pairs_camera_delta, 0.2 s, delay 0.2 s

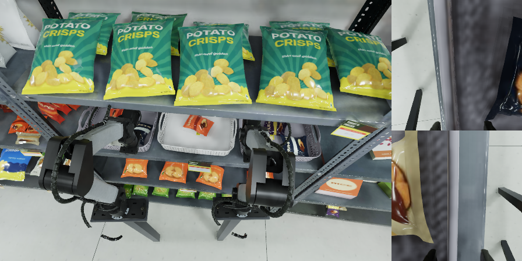R 245 112 908, 30 41 86, -9 91 -40, 37. L -269 75 927, -9 37 93, 11 -92 38, 36. Camera 865, -1 -55 -84

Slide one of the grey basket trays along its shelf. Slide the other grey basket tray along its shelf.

R: position x=+5 y=-6 z=-5 rotation rx=+0.0 ry=+2.0 rz=-0.7 grip=-37 | L: position x=-1 y=+1 z=-2 rotation rx=-0.6 ry=-0.4 rz=-0.5 grip=-36
